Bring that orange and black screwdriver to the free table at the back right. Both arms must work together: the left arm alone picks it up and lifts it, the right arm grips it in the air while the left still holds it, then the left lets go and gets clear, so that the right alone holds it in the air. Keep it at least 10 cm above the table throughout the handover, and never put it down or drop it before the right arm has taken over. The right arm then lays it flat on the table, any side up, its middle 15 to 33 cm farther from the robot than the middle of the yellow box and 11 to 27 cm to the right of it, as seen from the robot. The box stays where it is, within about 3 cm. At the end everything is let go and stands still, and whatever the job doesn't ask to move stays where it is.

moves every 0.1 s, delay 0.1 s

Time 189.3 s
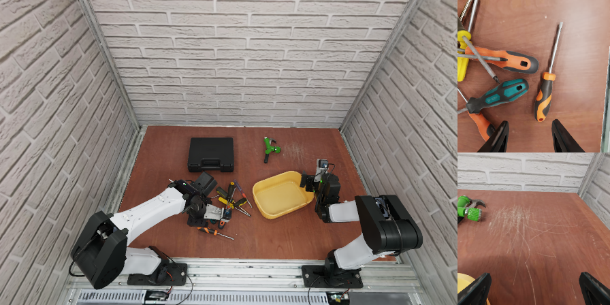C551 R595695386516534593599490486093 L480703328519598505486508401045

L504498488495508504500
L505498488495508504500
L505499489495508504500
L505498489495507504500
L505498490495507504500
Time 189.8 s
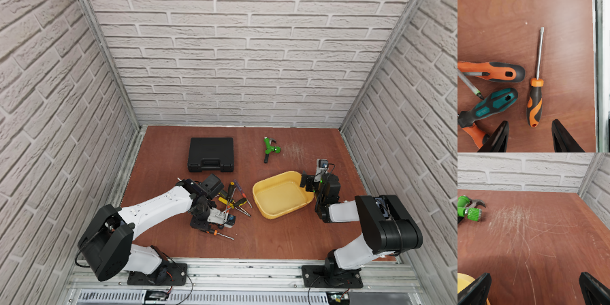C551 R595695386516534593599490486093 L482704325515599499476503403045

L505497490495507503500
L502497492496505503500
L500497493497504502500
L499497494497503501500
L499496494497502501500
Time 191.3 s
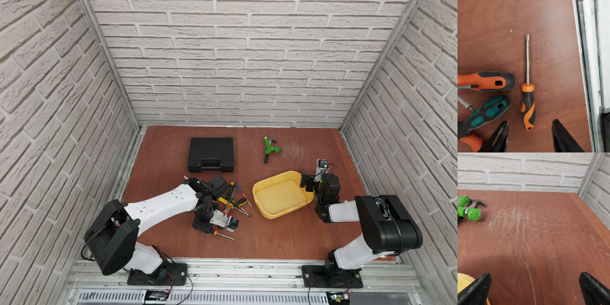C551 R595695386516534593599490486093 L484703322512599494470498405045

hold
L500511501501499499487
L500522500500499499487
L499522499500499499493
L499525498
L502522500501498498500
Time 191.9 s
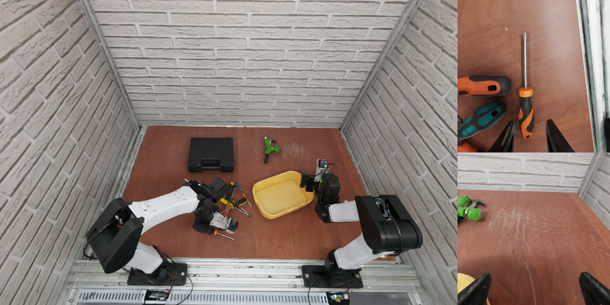C551 R595695386516534593599490486093 L483707322512599493470497405032

L502519500
L502519499
L502517500
L502516499
L500515498
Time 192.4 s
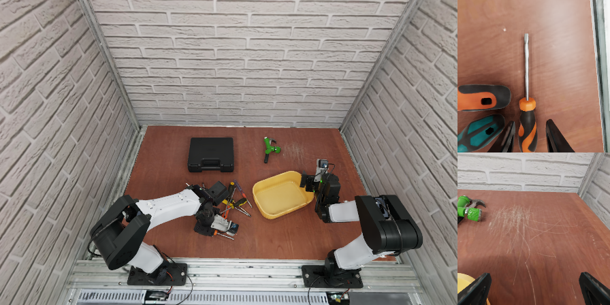C551 R595695386516534593599490486093 L484713322513599494469498405032

L500514498
L499514497
L499514497
L499514497
L499511497
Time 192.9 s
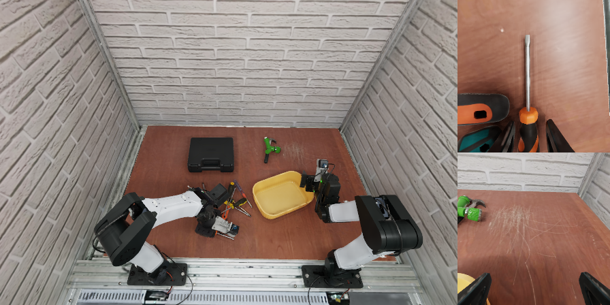C551 R595695386516534593599490486093 L485717322514599494469499405032

L498508497
L497506497
L496505496
L496505496
L496506496
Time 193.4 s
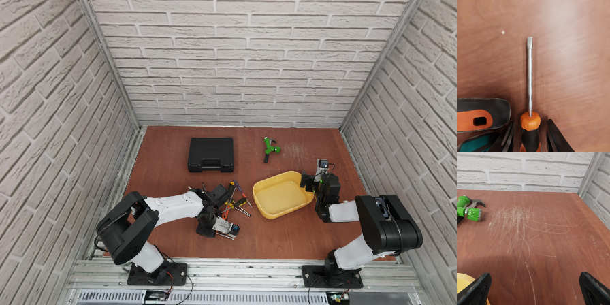C551 R595695386516534593599490486093 L486718322514599495469499405032

L497504496
L498502498
hold
hold
hold
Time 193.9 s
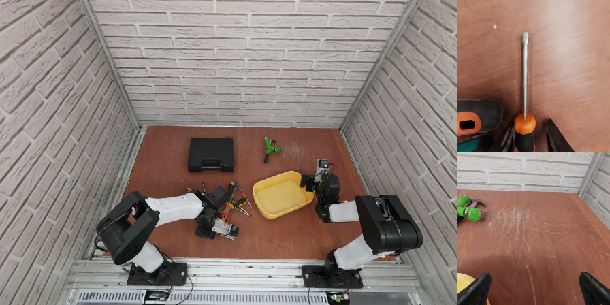C551 R595695386516534593599490486093 L485719321513599494471498404032

hold
L500500500500500500468
L500500500500500500468
L499500500500500501481
L499500500500500501481
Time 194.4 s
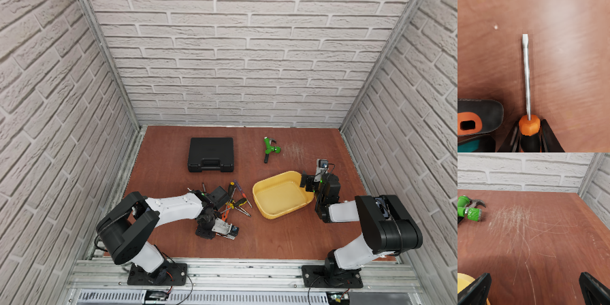C551 R595695386516534593599490486093 L485719321514599494471498404020

L499500500500500500481
R499492500 L500485502
R497484499500499501500 L501472503
R491473497500497505492 L504454511499498498490
R484464497501495509492 L508441519499496495490
R476465495499493512491 L508445521496491491490
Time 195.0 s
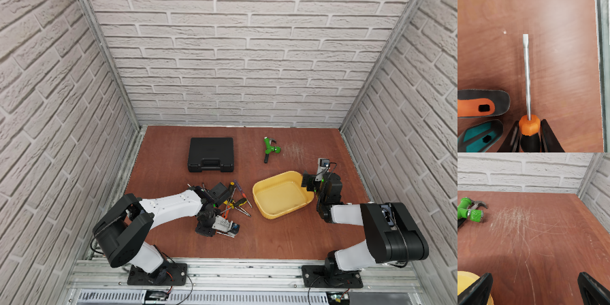C551 R594690385516534593599491487088 L486712323514599494472498404020

R469473491497492514495 L504454517492488488490
R464483488494491515492 L503463514489486486490
R463487486494491515494 L506465515488485484490
R462487487494492515491 L512465520489484482490
R462485487496493515494 L515466523489483481490
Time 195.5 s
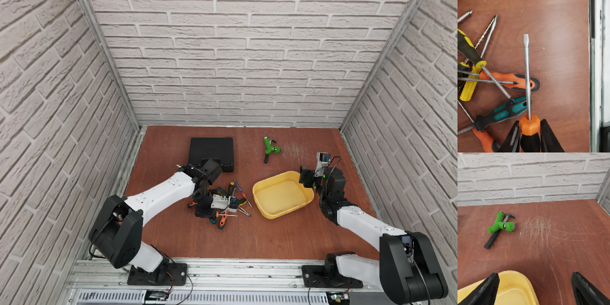C551 R585679382502535594600504496077 L488697331528596491488494401020

R462484488497493515492 L516470525488482481490
R463483487497494515494 L517471526488482481490
R463483488498494515492 L518471528488482480490
R462482488498494515494 L518471530489482480490
R462482489499494516492 L519472532489482479490
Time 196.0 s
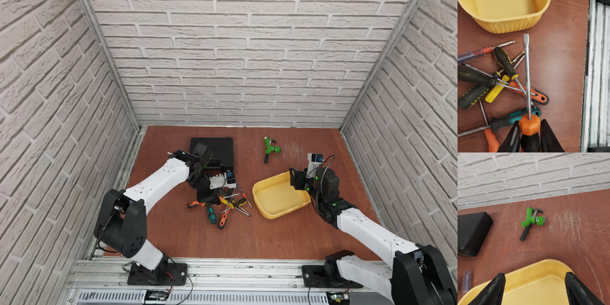C551 R568675376484538591597521508063 L493686342551585489511481403020

R462482489499495516494 L519472535490482479490
R462481490499495516492 L520472538491481479490
R462480491500495516494 L520471540492481478490
R463479492500496516495 L521471542492481478490
R463480493500496516500 L521471544493481478490
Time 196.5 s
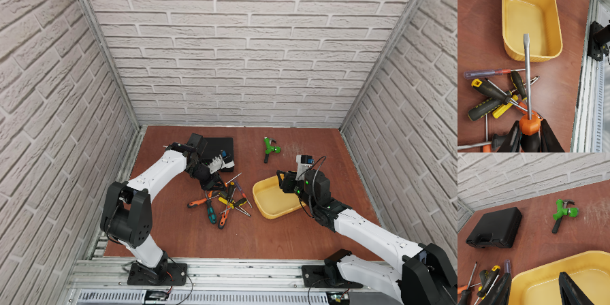C551 R554672371469537588592536517051 L498680352568573492528465411020

R462481495501496516500 L521472546493481478490
R462480497501497516500 L520472547493480478490
R461479498502497517500 L520472548494480477490
R460477499502497517500 L520473548494480478490
R473477503503499514500 L514480536496486483490
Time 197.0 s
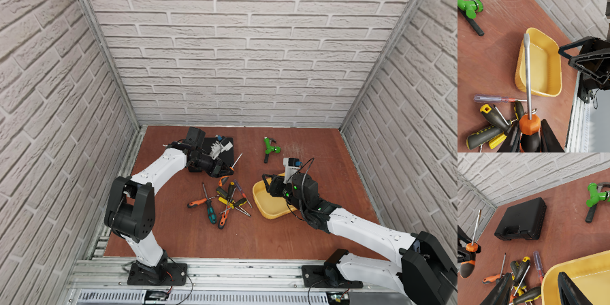C551 R539672366455536582584550523050 L505673366582557504540448425020

R475477505503500514500 L513484534497488484490
R476478505504500513500 L512486531497488485490
R473480504503499513500 L512487531498489486490
R480481504503499511500 L510488525500492489490
R485480507504500510500 L510488523501493490490
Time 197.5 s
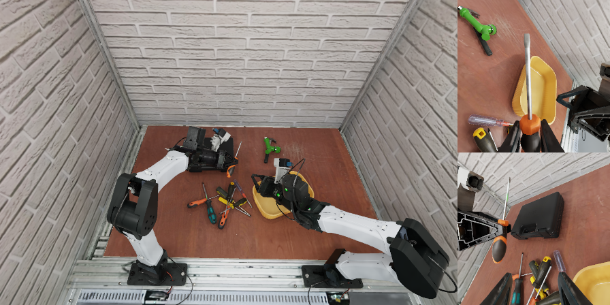C551 R528671365447532579576560526050 L510670377589543517544433440020

R485480508504500510500 L509489520502493491490
R484482508503499509500 L510492519502494492490
R483484506503499509500 L510493517502494493490
R484483505503498508500 L509493518503494494490
R484484505503498508500 L508494518503494494490
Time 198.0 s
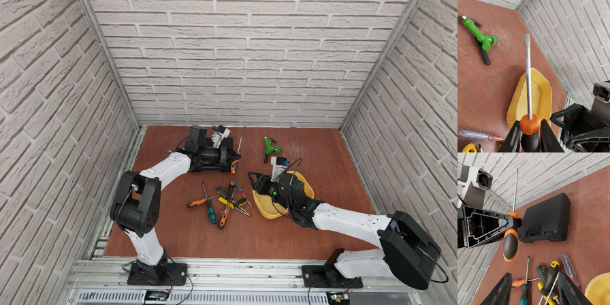C551 R525670367446529579572564526050 L512668382591536521542427446020

R484484505503498508500 L507494518504494495490
R486484504503498508500 L506495517504494496490
R489484503503498507500 L504495514505495497490
R491484502503499506500 L503495512505497498490
R492484502503499505500 L502496511506497498490
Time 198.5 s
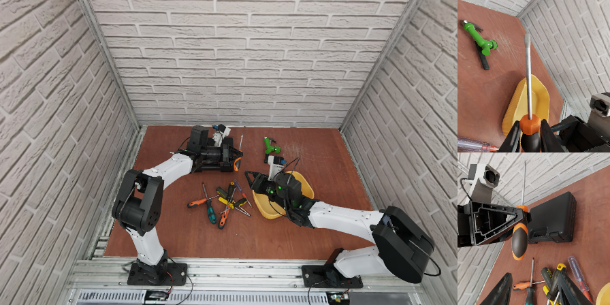C551 R523670368444526578569567527050 L514667384591533525541424450020

R493486502503499504500 L502496510506498499490
R493486502502499504500 L501496510506498499490
R494489501502499504500 L501496508505499499490
R496493500 L501496506504499499490
R498498500 L501496504503499499490
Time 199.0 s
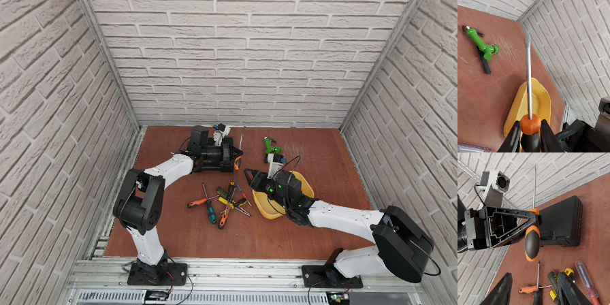C551 R521667369442522579567568529050 L515667386591532527542425449020

L500497502
hold
hold
hold
hold
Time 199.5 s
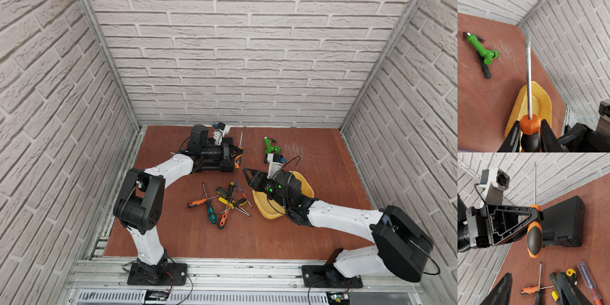C551 R521666369442522578566569530050 L515666387591530529541426447020

R496502506
R490504511
R485505517499501500500
R485505519
R486503518
R492501511
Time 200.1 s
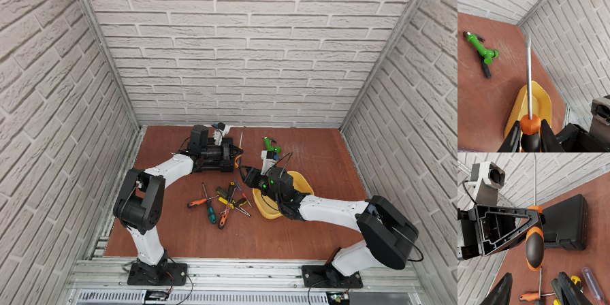C551 R516669374442523578567569529050 L515667387591530529541426447020

R495501510
R496501509
R495501511
R496503510
R497503509
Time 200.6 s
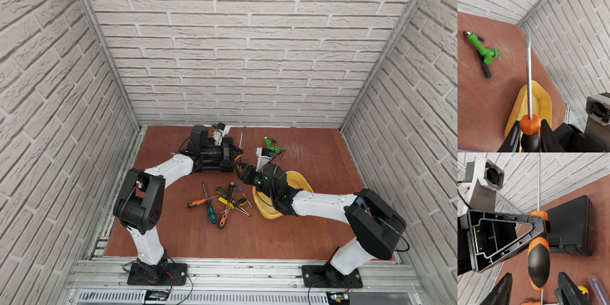C551 R512669378442523578566569529050 L515667387591530529541426447020

R498503509
R498502509
R499502508
R500502506
R502501504
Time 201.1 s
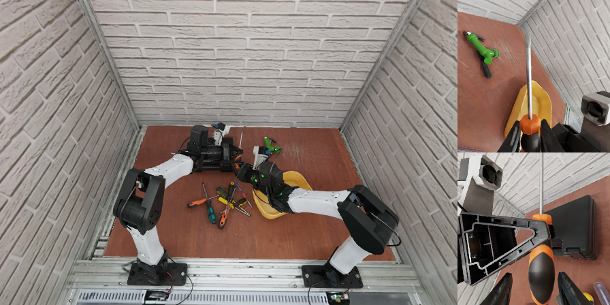C551 R510670380442523578566569529050 L515667387591530529541426447020

R503501503499501500460
R503501503499501500460
R502500502500500500470
R500497501501500501477
R500497501501501501477
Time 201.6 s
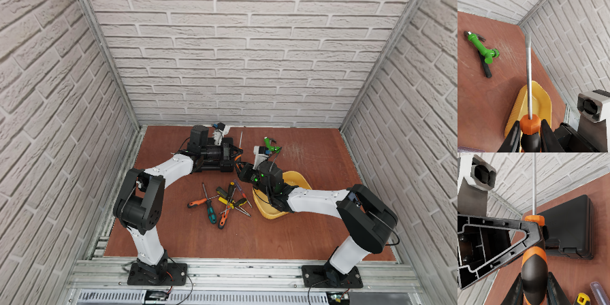C551 R510671381443524578567569528024 L515667387591531529542426448020

R501497501501501501477
R501497501
R500497501
R500497501
R500497501
R500497500
R500498500
R500497501
R500498500
R500498500
R500498500
R500498500
R500498500
R500498500
R500498500
R500498500
R500498500
R500498500
R500498500
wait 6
L500500500500501500523
L501500500500501500523
L500500500500500501519
R501509499497499497490 L500499503
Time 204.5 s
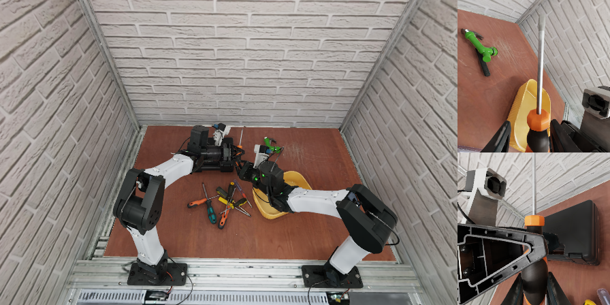C551 R510668381442519579564571530024 L515667386591531527541425447041

R502512498496499496490 L499498504
R502511498496499496490 L499498504
R501511498496499496490 L489494501
R501510499497499496490 L479488498
R512507501496500495490 L469478495
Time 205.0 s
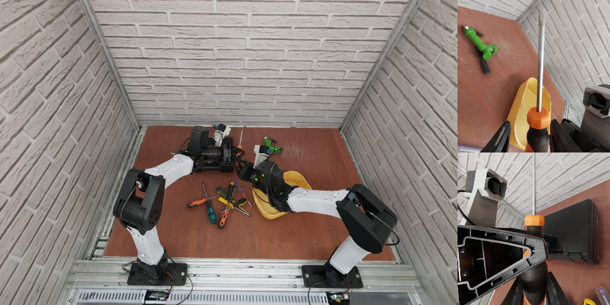C551 R510669381442521579565570529024 L514668385591532526541425448041

R523504504495500493490 L462468491
R526501505495500493490 L466470490
R534500507495500491490 L473472489
R537504506494499488490 L478473490
R541506506492499486490 L478468491
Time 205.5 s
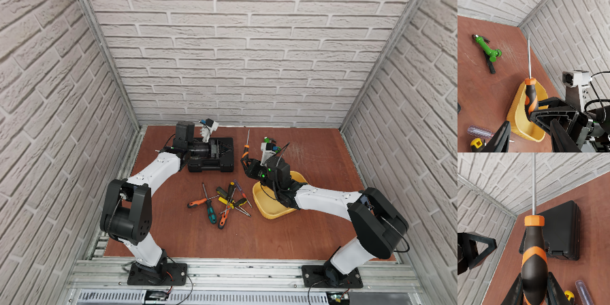C551 R517670383445528579569568524024 L504659383590532529543426447041

R530504503494498489490 L483472493
R529503503494497489490 L487474493
R532505503493497488490 L490479494
R537506505492497486490 L489480495
R531503504494498489490 L490482497
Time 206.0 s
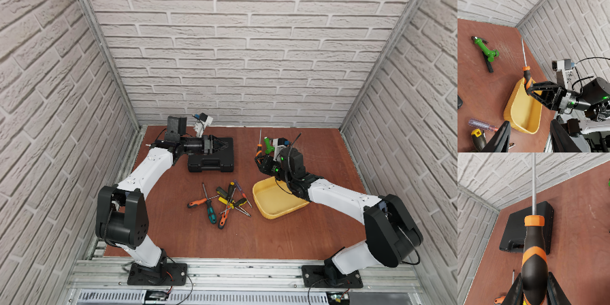C551 R531671387450542576578561517024 L499651381591532528542426448041

R530504502494497489490 L492485497
R532506502493496489490 L495488497
R538505504492496487490 L495490499
R531502504494497490490 L495489500
R529505503494497489490 L496489500502500498500
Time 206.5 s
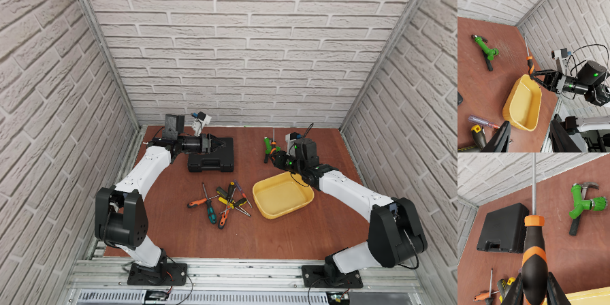C551 R549672392460556573586550509024 L497649381591533527542425449041

R530511502492496489490 L497490500502500498500
R537514504491496487490 L498492500
R531514505492497490490 L499496500
R530518503491497489490
R530521503489496488490
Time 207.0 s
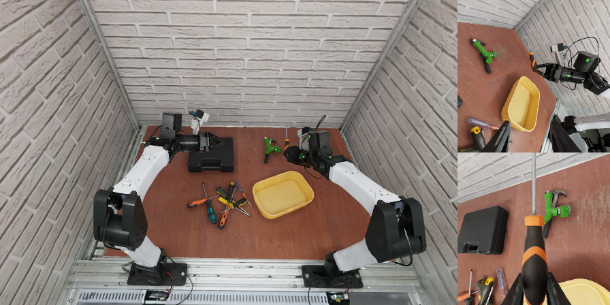C551 R562673395468564570591540505024 L496646381591531528541426447041

R536520506489497487490
R530517505491497490490
R530520503491497490490
R531523504490497489490
R537524507489497488490
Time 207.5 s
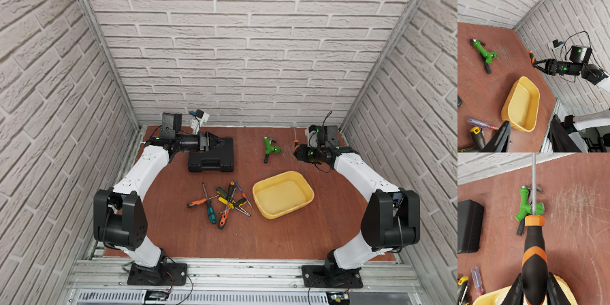C551 R574677399476574563596529502024 L496646381591531528541426447041

R530521505491498490490
R531524503491498489490
R531527504490498488490
R536531508489499487490
R530527505491499489490
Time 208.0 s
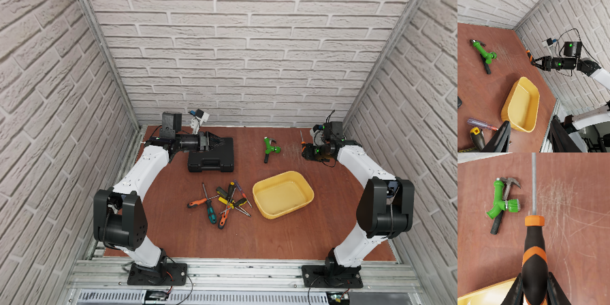C551 R585683403484581556598518501024 L496646381591530528541426447041

R530531502490500489490
R528534502490499488490
R531539506489499487490
R526532503491500489490
R523535501493500492490
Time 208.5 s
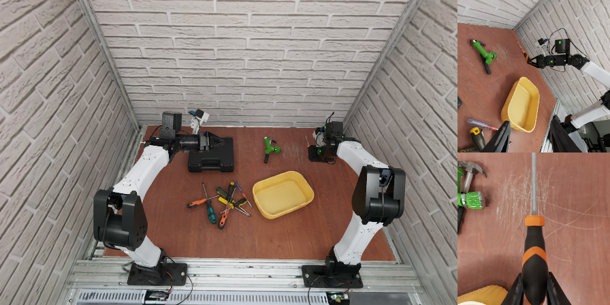C551 R596694407495587549600506499024 L496646381591530528541426447041

R520537501495499494490
R518538503496499495490
R516545501496499496490
R512547498496499498490
R508542498497499498490
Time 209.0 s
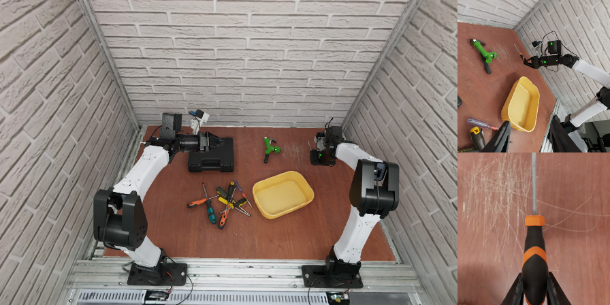C551 R601705408500589546600500499024 L496646381591530528541425447041

R507536499
R505528499
R504524498
R504521496
R504521494497500499490
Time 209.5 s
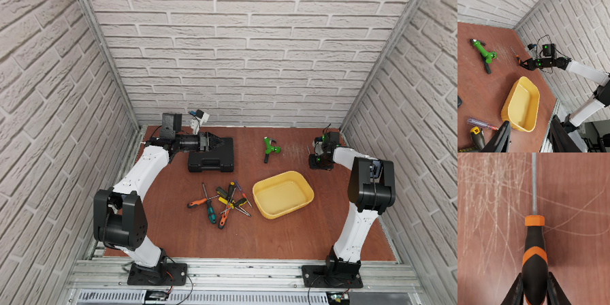C551 R602712409501589546600500499024 L496646381591530528541425447041

R504520493496500499490
R503519493496500499490
R503518493495500499490
R503518492495500500490
R503518492495500500490
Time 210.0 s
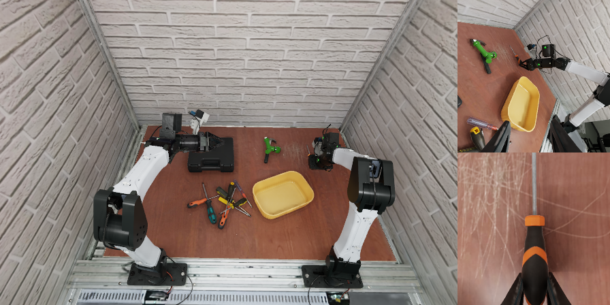C551 R603713410501588547600499499024 L496646381591530528541425447041

R503517492495500500490
R503514493496500499521
R502509494497500499521
R501504496499500499518
R500503498
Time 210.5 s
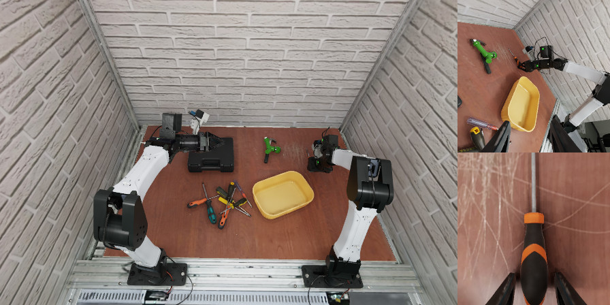C551 R603717408501590544600499499043 L496646381591530528541425447041

R500502499
hold
R500491499
R500482498
R499471496
R499462494
R500455495
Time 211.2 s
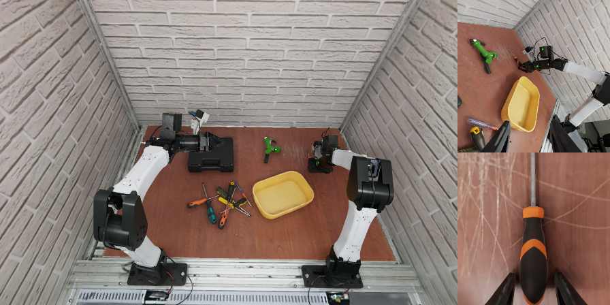C551 R603717407501591542600499499043 L496646381591530528541425447041

R500457500503500500500
R501461500503500500500
R500467498
R500469496
R500468498
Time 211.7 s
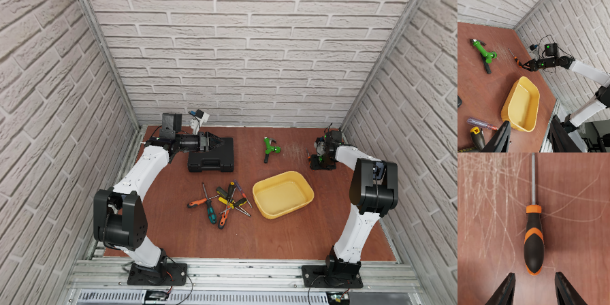C551 R603709405501591541600499499043 L496646381591530528541425447041

R500467499504500500500
R500468500504500500500
R500468500504500500500
R500469500504500500500
R500471501504500500500
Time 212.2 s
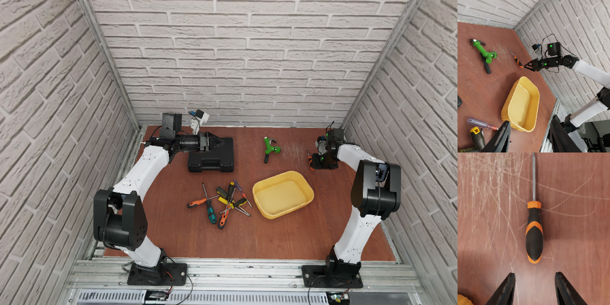C551 R603705403501592540600499499043 L496646381591530528541425447041

R500474502504500500500
R501476503504500500500
R500477503504500500500
R500477504504500500500
R500477504505500500500
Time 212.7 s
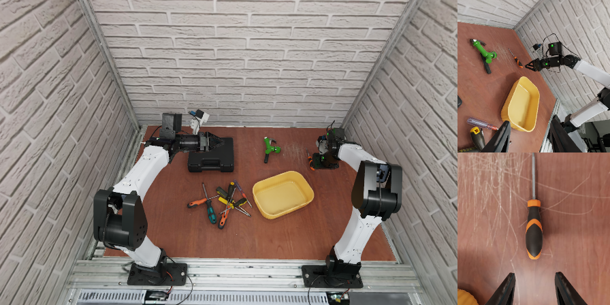C551 R603704403501592540600499499043 L496646381591530528541425447041

R500479504505500500500
R500487502
R500496501
R500503499
R500504499
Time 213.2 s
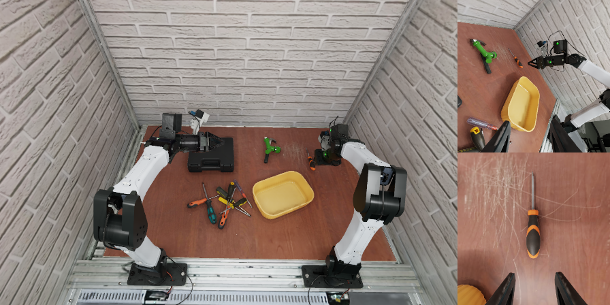C551 R604697404502590544600498499043 L496646381591530528541425447041

R500504499
R500504500
R500503500
R499503500
R499503500
R499503500
R500503500
R499503500
R499503500
R499503500
R500503500
R499503500
R500502500
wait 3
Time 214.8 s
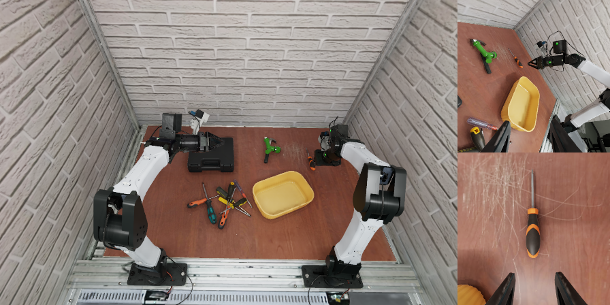C551 R604698404502590544600498499043 L496646381591530528541425447041

hold
hold
hold
hold
hold
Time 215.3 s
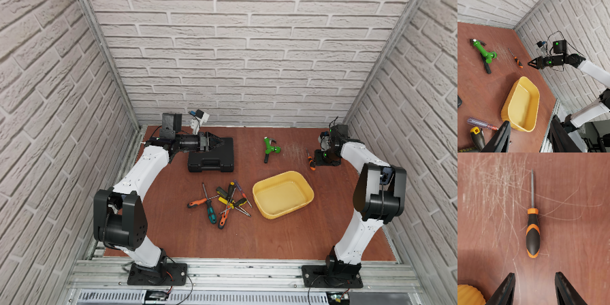C551 R604698404502590544600498499043 L496646381591530528541425447041

hold
hold
hold
hold
hold
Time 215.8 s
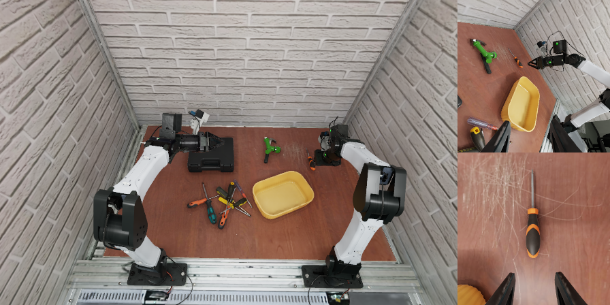C551 R604698404502590544600498499043 L496646381591530528541425447041

done
